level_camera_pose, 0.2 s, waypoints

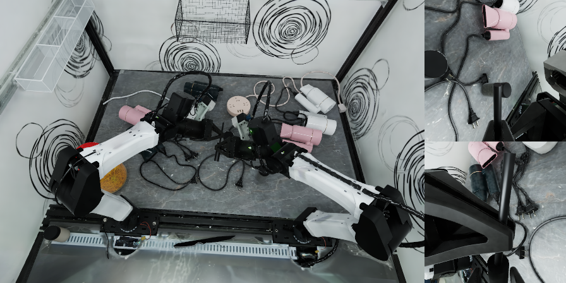R 30 685 364, -78 53 31, 61 76 22, 25. L 28 671 409, 85 52 9, 52 -76 -39, 6. Camera 870, 0 87 50, 100 0 0
R507671341422553531561576522025 L507668352585552509552424461006

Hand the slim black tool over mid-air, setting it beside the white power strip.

R509670341422553532561576523042 L507668352584553510553424462000
